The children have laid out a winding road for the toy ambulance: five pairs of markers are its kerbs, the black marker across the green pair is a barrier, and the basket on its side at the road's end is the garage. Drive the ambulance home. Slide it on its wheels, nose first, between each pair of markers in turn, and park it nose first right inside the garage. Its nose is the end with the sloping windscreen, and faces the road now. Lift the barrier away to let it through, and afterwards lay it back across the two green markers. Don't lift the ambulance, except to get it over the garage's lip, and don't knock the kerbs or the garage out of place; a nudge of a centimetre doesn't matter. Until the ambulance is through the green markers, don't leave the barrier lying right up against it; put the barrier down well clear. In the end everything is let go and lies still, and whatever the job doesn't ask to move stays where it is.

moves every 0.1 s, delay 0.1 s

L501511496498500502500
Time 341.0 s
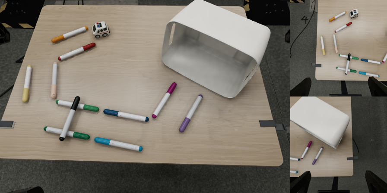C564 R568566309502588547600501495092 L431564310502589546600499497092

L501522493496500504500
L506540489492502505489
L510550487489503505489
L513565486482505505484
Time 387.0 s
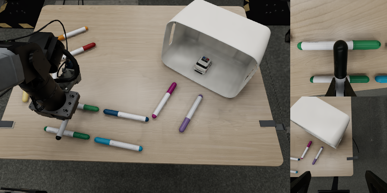C564 R568566309502588547600501495092 L445633301501600495597498477013

L499498501
L499498501
L498498501
L498498501
L498498501
L499498501
L499498501
L498498501
L498498501
L499498501
L499498501
L499498501
L498498501
L498506497499499501490
L499515493496499501490
L500518492496499501490
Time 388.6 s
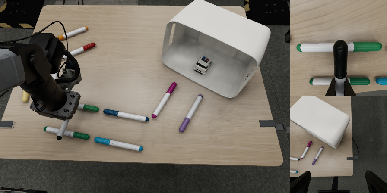C564 R568566309502588547600501495092 L445634301501600496597498478013

L500519493496499501490
L499514496
L499511497
L499504499499500500490
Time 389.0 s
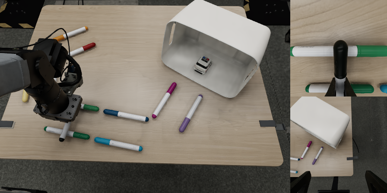C564 R568566309502588547600501495092 L445637301501600496598498479013

L498500501500500500490
L498500501500500500524
L499500500500500501524
L499500500500500501517
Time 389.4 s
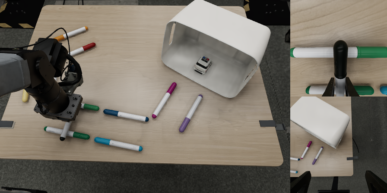C564 R568566309502588547600501495092 L445637302501600496598498479035

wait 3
L499488505502500500500
L500477509504500500500
L501460511505500500514
L501447513506500500514
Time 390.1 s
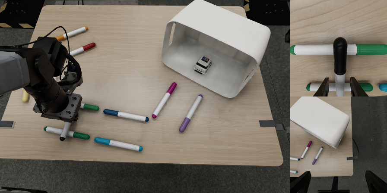C564 R568566309502588547600501495092 L445633301501600494598498479043

L500442512506500500521
L500443510506500500515
L500451507505500500521
L500458505505500500515
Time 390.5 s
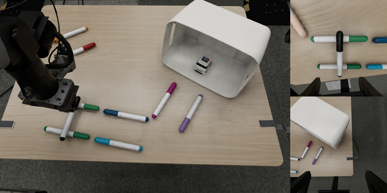C564 R568566309502588547600501495092 L445617302501600496598498479071

L499468504504500500521
L499475503503500500515
L500487502502500500507
L500497501501500500500
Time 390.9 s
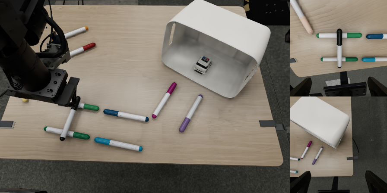C564 R568566309502588547600501495092 L445610302501600496598498479091

hold
hold
hold
hold
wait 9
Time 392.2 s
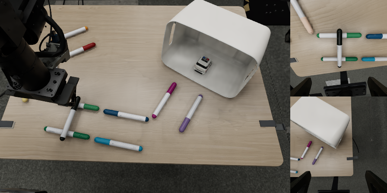C564 R568566309502588547600501495092 L445610302501600496598498479091

hold
hold
hold
hold
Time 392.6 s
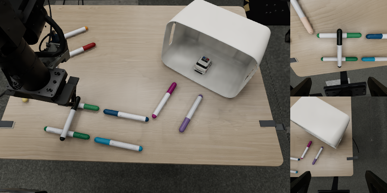C564 R568566309502588547600501495092 L445610302501600496598498479091

hold
hold
hold
hold
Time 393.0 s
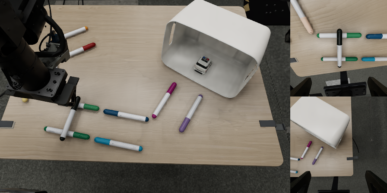C564 R568566309502588547600501495092 L445610302501600496598498479091

done
